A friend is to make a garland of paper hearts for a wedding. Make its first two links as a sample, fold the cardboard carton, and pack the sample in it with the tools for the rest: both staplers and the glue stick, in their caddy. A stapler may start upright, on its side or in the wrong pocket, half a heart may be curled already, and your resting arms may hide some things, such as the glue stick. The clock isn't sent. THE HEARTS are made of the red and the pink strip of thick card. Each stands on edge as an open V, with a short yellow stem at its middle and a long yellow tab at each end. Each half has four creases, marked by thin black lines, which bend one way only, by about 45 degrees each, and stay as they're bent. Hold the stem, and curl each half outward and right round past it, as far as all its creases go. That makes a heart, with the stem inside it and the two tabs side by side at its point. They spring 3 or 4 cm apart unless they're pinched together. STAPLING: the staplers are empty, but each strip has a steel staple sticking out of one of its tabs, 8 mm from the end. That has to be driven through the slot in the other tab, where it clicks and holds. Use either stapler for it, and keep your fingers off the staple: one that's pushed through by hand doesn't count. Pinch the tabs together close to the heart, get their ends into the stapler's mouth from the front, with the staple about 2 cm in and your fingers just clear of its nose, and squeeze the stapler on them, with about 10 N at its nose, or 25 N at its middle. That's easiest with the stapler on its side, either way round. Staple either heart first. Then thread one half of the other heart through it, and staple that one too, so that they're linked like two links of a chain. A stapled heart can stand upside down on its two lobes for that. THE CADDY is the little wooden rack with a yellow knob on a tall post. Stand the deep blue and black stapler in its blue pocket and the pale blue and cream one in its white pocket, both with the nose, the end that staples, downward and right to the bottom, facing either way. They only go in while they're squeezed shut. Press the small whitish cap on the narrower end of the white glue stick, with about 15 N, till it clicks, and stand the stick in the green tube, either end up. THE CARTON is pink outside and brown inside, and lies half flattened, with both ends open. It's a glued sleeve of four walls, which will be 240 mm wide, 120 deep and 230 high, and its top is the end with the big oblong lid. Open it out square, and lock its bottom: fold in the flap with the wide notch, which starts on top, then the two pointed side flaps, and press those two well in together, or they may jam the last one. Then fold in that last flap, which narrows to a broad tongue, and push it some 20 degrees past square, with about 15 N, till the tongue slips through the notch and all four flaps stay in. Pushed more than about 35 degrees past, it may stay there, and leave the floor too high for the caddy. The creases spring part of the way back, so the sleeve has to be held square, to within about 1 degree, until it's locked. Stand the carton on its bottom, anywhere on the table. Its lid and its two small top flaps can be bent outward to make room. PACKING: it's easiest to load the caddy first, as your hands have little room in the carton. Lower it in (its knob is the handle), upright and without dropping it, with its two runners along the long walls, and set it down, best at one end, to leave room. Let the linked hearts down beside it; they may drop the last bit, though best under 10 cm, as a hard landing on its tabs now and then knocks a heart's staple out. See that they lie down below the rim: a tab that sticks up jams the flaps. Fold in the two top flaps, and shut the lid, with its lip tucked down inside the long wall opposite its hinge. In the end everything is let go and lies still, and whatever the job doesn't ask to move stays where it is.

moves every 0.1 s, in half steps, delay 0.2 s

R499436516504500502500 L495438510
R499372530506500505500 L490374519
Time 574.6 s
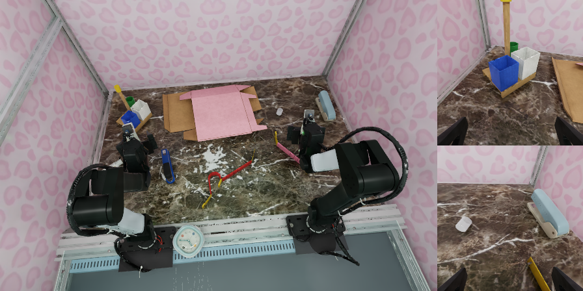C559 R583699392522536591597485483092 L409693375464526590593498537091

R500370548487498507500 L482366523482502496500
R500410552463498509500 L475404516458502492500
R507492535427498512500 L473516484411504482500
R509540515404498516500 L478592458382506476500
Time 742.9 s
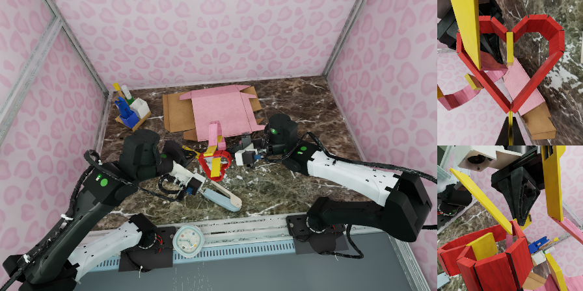C559 R495653331402515491483434573004 L477649330564554554461584461003

R499520508499504494497
R501520508499504494497
R501520510498506496497
R501520510498506496497
R501518510498504496497 L500500500500500500533
R501520510498504496497 L500500500500500500533
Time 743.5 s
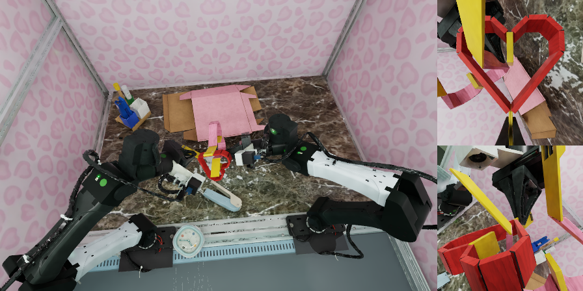C559 R495653331402515491483434573004 L477649330564554555462584461003

R501518510498504496497 L500498500500500500522
R501518510498504496497
R501516508498504496497
R501516508498504496497
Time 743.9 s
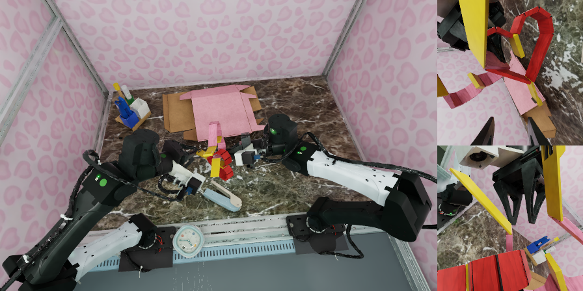C559 R495653331402515491483434573004 L477648330564554555462584461035

R501516508500504496497
R501516508498504496497
R501516508498506496497
R501516508498506496497
R501516510498504496497 L481466482506500495500
R501516508498504496497 L461428463513500489500
R501516508498504496497 L456426456507498485500
R501516508498504496497 L458442452499498484500
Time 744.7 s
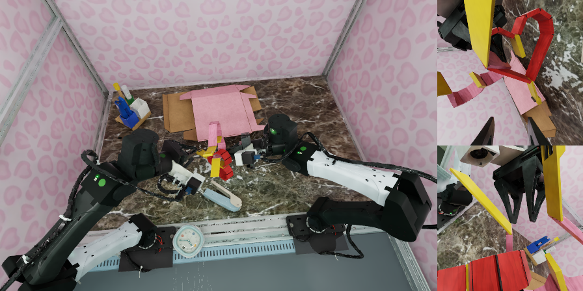C559 R495653331402515491483434573004 L476647329564554555462584462035

R501516508498504496497 L475490460481498482500
R501516508498504496497 L489522469466496479500
R501512506504502502497 L502532474451492464509
R504508504507500507497 L512532477442488449509
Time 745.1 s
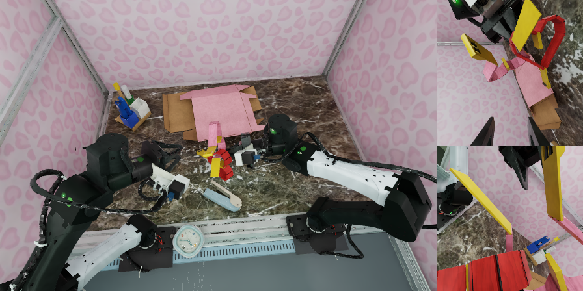C559 R495654331402515491483434573004 L469635323567544560473589464035

R504498500513498513497 L520530480433488438509
R502482496516494519497 L524518482432486432505
R503474494518492524497 L527500484434486428507
R505470494520492526497 L530494482434490426505
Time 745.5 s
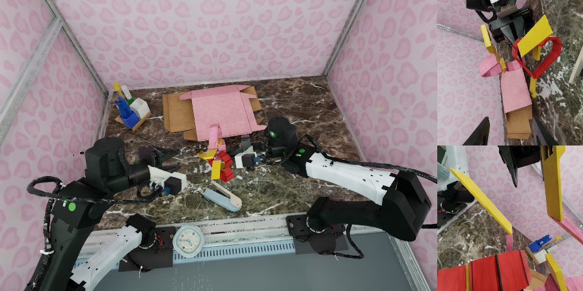C559 R495657331402515491483433573004 L468639321571544555497580440046

R505470494518492526497 L527492484432490428508
R506470495518492528497 L525492486430492430506
R506468495518490528497 L525490486428496432508
R506468495516490525497 L523492486427498434505
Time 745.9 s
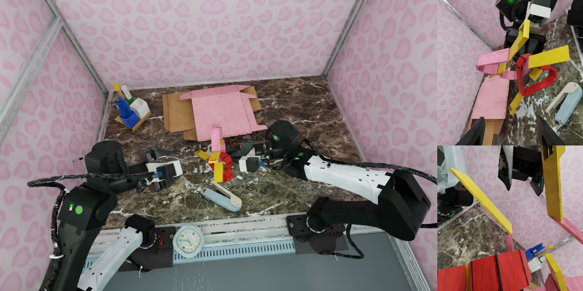C559 R495655330401506487487427567004 L471640319580535549527552419056

R506466495516492525497 L523492486425500435508
R507466493516492525497 L524492482425504437505
R508472495514494523497 L521490484423506441508
R508476497512496519497 L519492484421508443506
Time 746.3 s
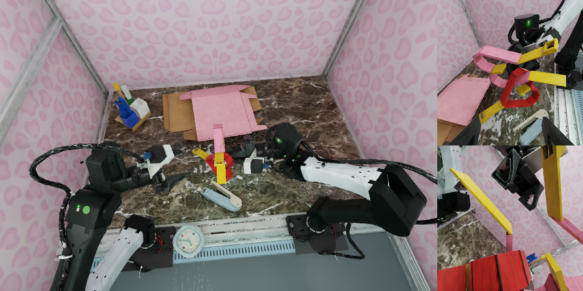C559 R496653329402497483492421561004 L473639318587525542542508409065

R508478499509498515497 L519496488416510447509
R506482501505500510497 L521500492412512448506
R504488504501502506497 L520502496410512454500
R503494506 L518504498407514456500
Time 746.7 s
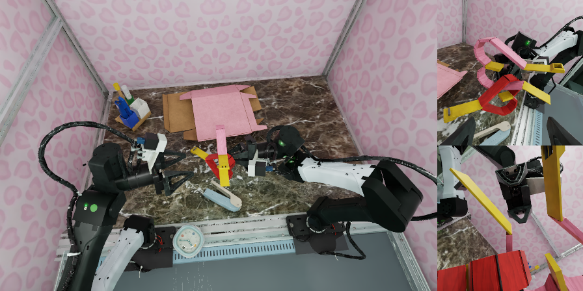C559 R496650327403490478496417556004 L475639317593516533537461416076

R503498506 L516502497407516460500
R503500506 L517502493409518464500
R503500506 L515496491410520468500
R501498506 L513496487410520472500
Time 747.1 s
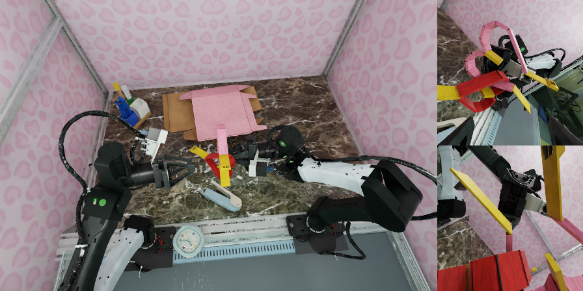C559 R496649327403489478497417555004 L478639316597508523521421443077

R501498508 L517498489416520477500
R501498508 L523502488423520481500
R501498508 L533504491437518487500
R501498508 L541504493449514490500
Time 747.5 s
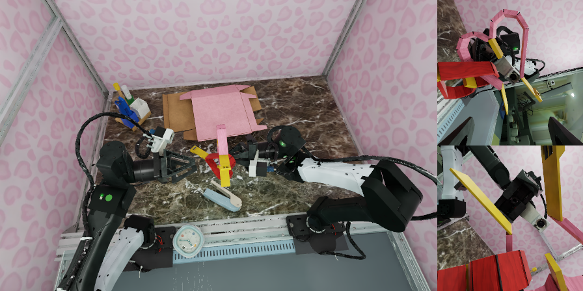C559 R496650327403489478497417555004 L480638315599502513505402481077

R501498508 L538502501468508493500
R501498506 L533500509484500497500
R501498506 L519508518494494499500
R502500504 L511512517498492500500
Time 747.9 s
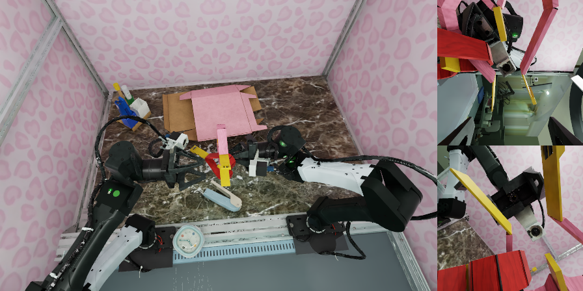C559 R496650327403488478498417556004 L487637312600499501499400506077

R502500504 L503510514502492500500
L501510510
L501510508
L501510506
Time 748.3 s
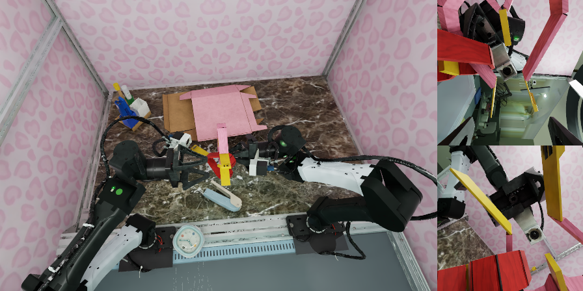C559 R497649327403488479498417556004 L488637313600499503499400510077

L501510506
L501510506
L502510504
L502510504
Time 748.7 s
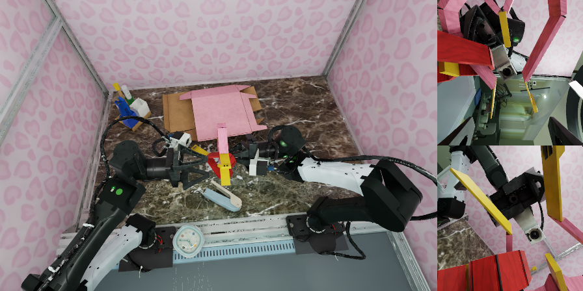C559 R497649327403488479498417556004 L488637313600499504499400510077

L502510504
L500510504
L500510504
L500510504
L502510504
L502510504
L521484510516494499507
L543460514528492498507
L555456517528490498500
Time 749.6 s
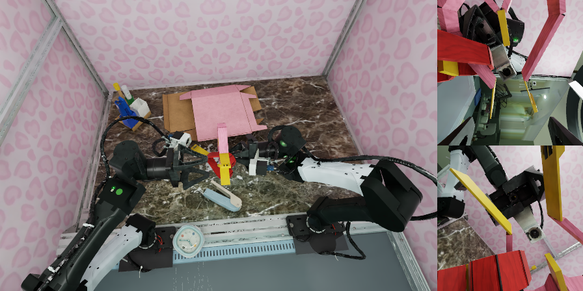C559 R497650328403488479498417556004 L489637313600500504499400509079

L552462523526488498500
L538492525518486500500
L530508527512486501500
R494506499 L518520524510488501478
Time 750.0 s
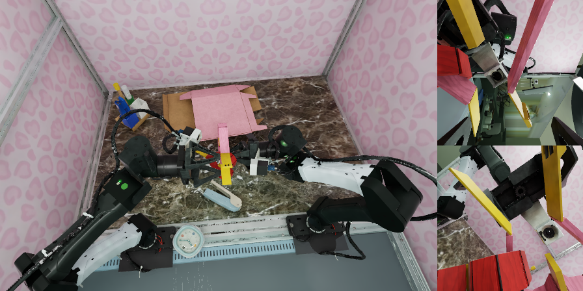C559 R497649328403488479499417555004 L497633313600500503500400503084

R494506497 L507522517512492501478
R496504496 L501522512512494501488
R496504496 L499518506514496499477
R496504496 L500518504514498499477
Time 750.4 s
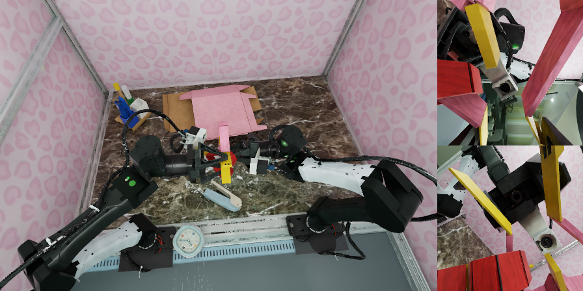C559 R497649329403487481500417556004 L500637316600502507502400503063

R496504496 L500520504516498499466
R498504496 L498516504516500497477
R497504494 L498512504518500498480
R497506494500494498497 L498508504520500496491
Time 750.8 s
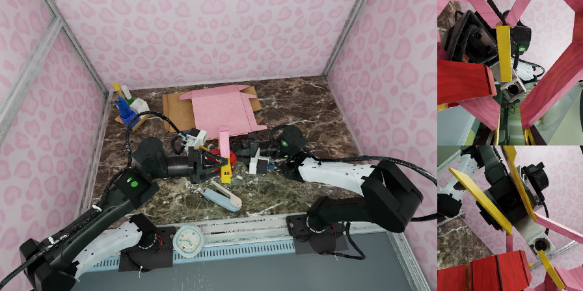C559 R497649329403487482501417556004 L501640316600504508504400502025

R497506492500494498497 L498508502520500496500
R497506492500494498497 L498510504520500496500
R499504492500494498497 L498508504516498497490
R499504492500494498497 L498506504514498497490
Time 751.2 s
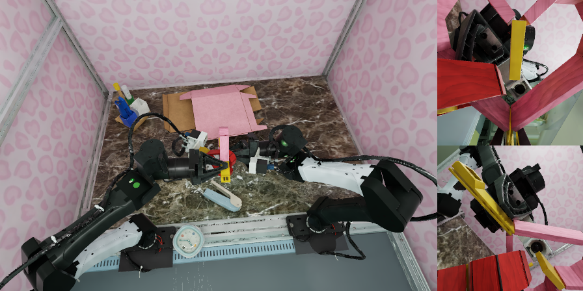C559 R497649329402487482501417556004 L501642316600504507504400498010

R499504490502494498497 L498504504510498497500
R499500490504494500497 L498502504508498497500
R499500492506494501497 L498502504506498499500
R499498492506494501497 L498502504506498499498
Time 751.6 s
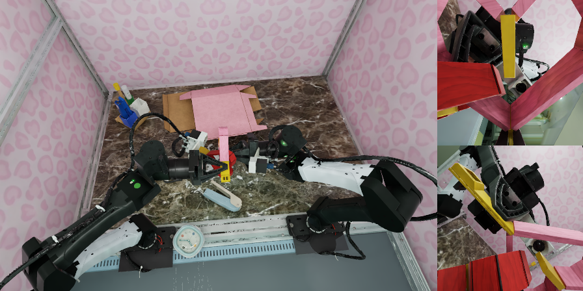C559 R497650329402488482500419558004 L501643316600503507503400494003

R499498492506494501497 L498502504506498499498
R499498492506494501497 L498502504506498499498
R499498492506496501497 L498500504506498499498
R499498490506494501497 L498500504506498497498
R499498492506494501497 L498500504506498497498
R499498492506496501497 L498500504506498499498
R499498492506496501497 L498500504506498499498
R499498492506496501497 L498500504506500499498
R499498492506496501497 L498500504506500499498
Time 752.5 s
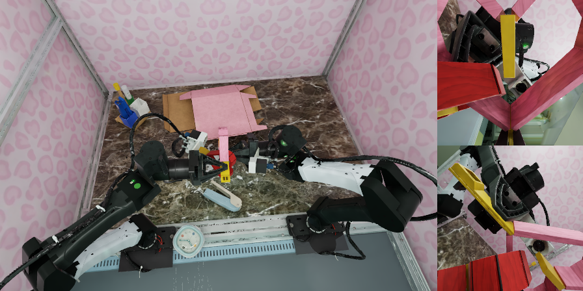C559 R497650329402488482499419558004 L501643316600503507503400494003

R499498492506496501497 L498500504506498499498
R499496492506496501497 L498500504506498499498
R499496492506494501497 L498500504506498499498
R499496492504496500497 L498500504506498499498
R499496492504496500519 L498498504506498499498
R499496492504496500519 L498500504506498499498
R499496492504496500514 L498498504506498499498
R499496492 L498498504506498499498
R499496494 L498498502506498499498
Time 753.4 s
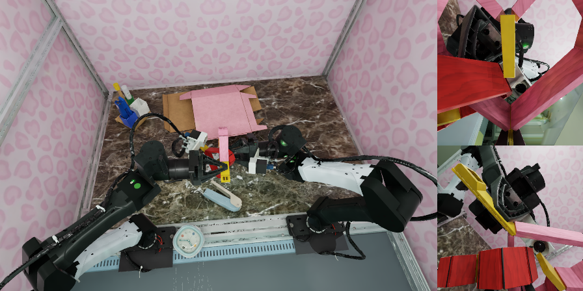C559 R497650329402488482499418557021 L501643316600503507503400494003

R501496494 L498498502506498499498
R501496494 L498500504506498499498
R501496494 L498498504506498499498
R499496494 L498498504506500499498
R501496494 L498498502506500499498
R545490496504496502500 L498498502506500499498
R588486500507496507500 L498498502506500499498
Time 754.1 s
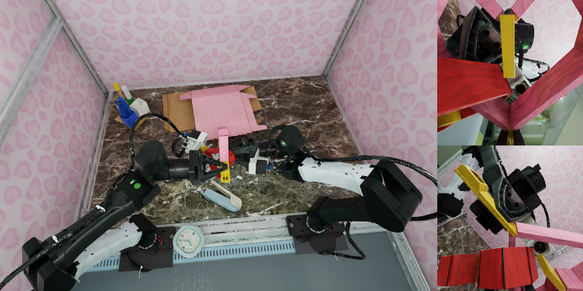C559 R497650329402488481499418557021 L501643316600503507504400494003

R589498510490498501500 L498500502506498499498
R565514514470498495500 L498498502506498499498
R511512515449496492515 L470492495508498497498
R482504523435500490515 L441486489510498495498
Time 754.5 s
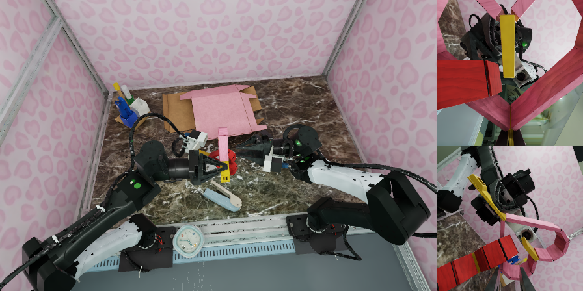C559 R508648331402486484503417555021 L501643316600503507504400494003

R454506524421508487519 L430478492506494499498
R436510525409516482511 L441478491500494504498
R426526520406522476517 L469510507479494516498
R428544520402530467512 L488532527466490525498
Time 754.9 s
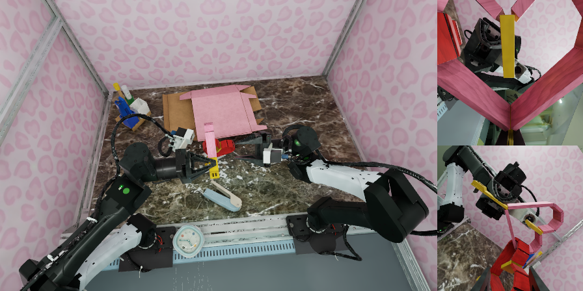C559 R505649332402486486498435576044 L492639317599500515501400490003

R437564515405536460519 L493546536459484531498
R443574509409540456513 L493552540457478532498
R460586499416546449520 L487548539463472535498
R471594489422550445514 L483542539467472537498
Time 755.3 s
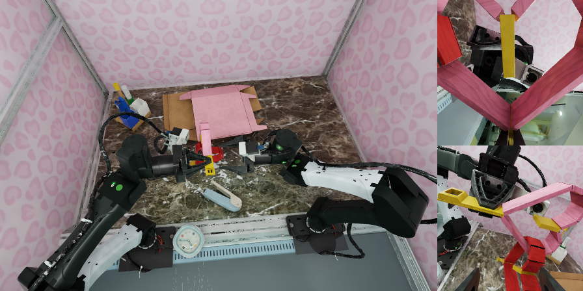C559 R493655329400499497497473596067 L489643321597513519512401508003

R496592480435558442514 L480540540468472539498
R518588473445562441508 L482544541468472541498
R546584476463568441500 L483548537468474543498
R566584482475570438500 L481548534470476546498
